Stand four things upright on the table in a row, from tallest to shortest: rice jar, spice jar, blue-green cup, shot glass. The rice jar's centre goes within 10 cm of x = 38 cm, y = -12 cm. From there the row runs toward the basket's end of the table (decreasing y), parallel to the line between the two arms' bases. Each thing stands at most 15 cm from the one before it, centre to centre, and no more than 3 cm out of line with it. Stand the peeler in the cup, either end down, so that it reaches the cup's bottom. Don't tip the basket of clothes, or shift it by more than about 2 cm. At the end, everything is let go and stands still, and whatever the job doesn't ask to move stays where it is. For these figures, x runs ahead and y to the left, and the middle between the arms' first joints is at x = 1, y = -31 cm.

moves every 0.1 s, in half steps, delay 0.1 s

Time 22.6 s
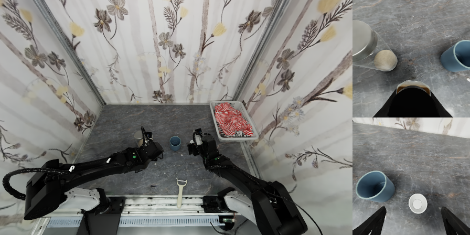C550 R525674342467560573593505537079 L464672333502574567600502495043

R428524346401532532483 L542530605506514501490
R440536333387544519500 L526550564504512501490
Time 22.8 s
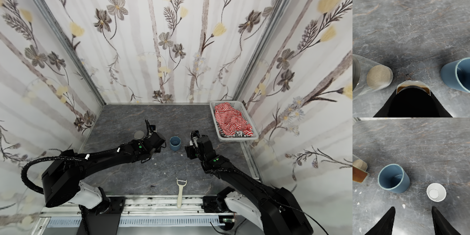C550 R517674333461568562592521534055 L466674345502574567600503494043

R451536320387554498500 L511556522502510501490
R466536313388560479500 L507554504500508502490
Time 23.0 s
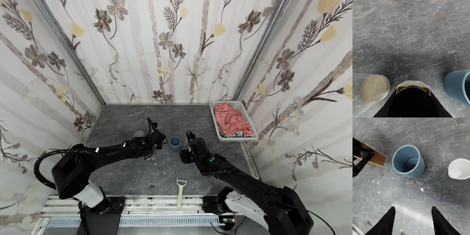C550 R509675321460580545591534522055 L467678350502574567600504492043

R494532304404554453500 L501548496
R519526302421546435500 L501540496499504502490
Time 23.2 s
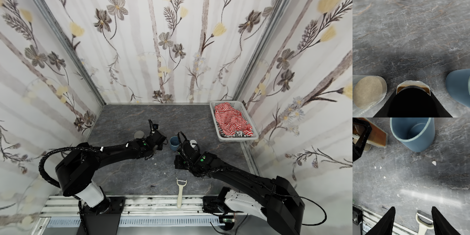C550 R502677307466591525594534504055 L467682350503574567599505491043

R541516334447528434500 L508522498499504496540
R552506372468516442500 L516508498498504492540
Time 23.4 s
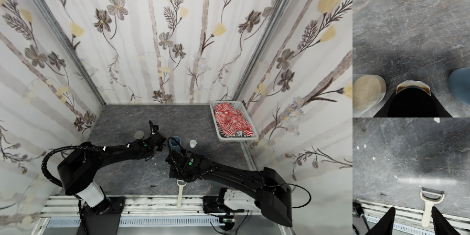C550 R499679292479598508598521494055 L467684349502574567599505491045

R555496429484512459500 L514508497497504495540
R545492465492510473500 L511510495495504497510
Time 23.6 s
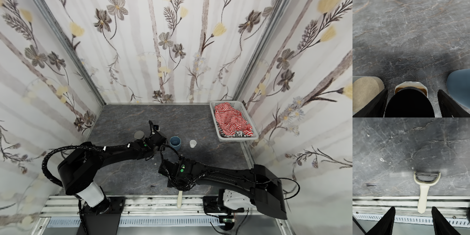C550 R501680283491600501599509490055 L468683350504574567599504490081

R536492485495506481500 L507510496497504497505
R530492489498502484500 L505510497
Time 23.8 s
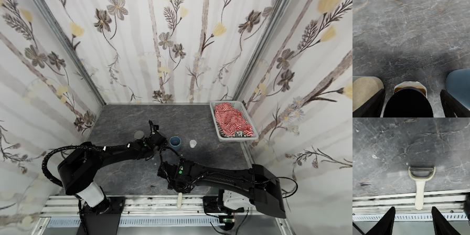C550 R502680281494600499599506487055 L468683350504574567599503490087

R527492492499500486500 L505512495
R525492492499498488500 L505512495
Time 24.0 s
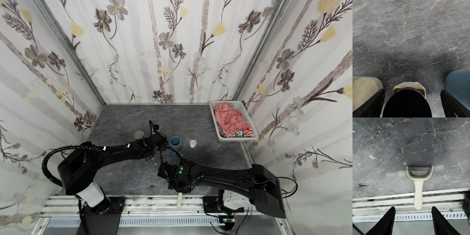C550 R503680281495600499599505486055 L469683350505574567599503490088

R523494492499498488500 L502512493
R519496495500498490500 L499512494
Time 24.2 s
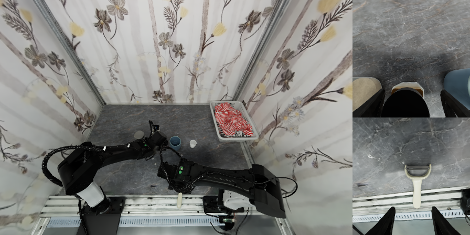C550 R503680280497600499599503486055 L469683350506574567599502489088

R514498499501498494500 L497512495
R509498502 L495512495
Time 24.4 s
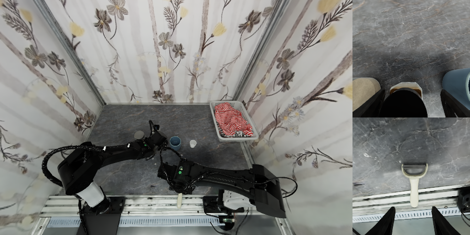C550 R505679280499600498599500486055 L470683350507574567599501489088

R504500501 L495512495
L495508497
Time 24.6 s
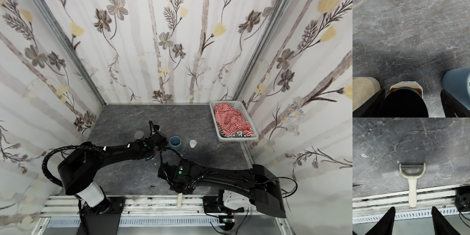C550 R506679280501600498599499486055 L470684350507574567599501489088

L498506499
hold
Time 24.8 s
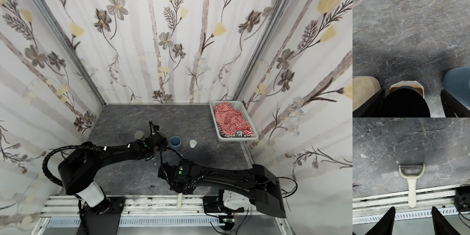C550 R506679280501600498599499486055 L469684349507574566599501489088

hold
hold
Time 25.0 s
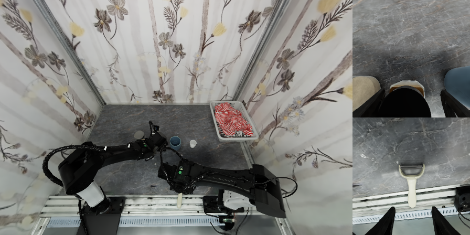C550 R506679280501600498599499486055 L469685349506575566599502489088

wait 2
R486532503501500506500 L504460499505500497500
R473564508503502514500 L510418498512502491500
R481594505502502510500 L507390486512502491500
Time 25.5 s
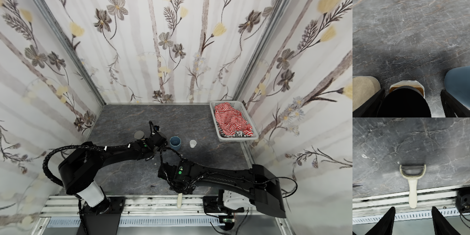C550 R505681280499600499599500486055 L469684349506575566599502489088

R488606503501500504500 L508364475512504489500
R490586502 L500392438501524496500
